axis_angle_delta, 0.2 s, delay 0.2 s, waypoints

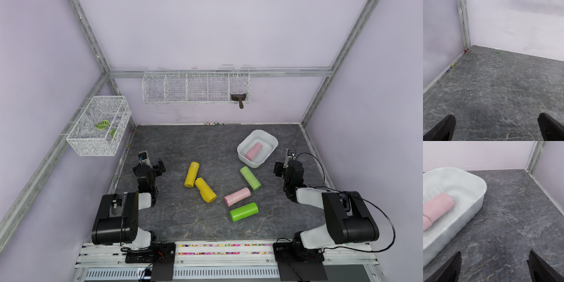R 388 -324 97, 89 -19 -43, -18 -98 6, 67. L 385 363 113, 93 22 -29, 25 -97 8, 92. Camera -118 58 896, 63 -1 -78, -1 -100 0

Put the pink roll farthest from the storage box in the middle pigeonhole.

right position: 2.7 4.4 3.4; rotation: 0.72 0.65 -0.22 19.3; gripper: 6.8
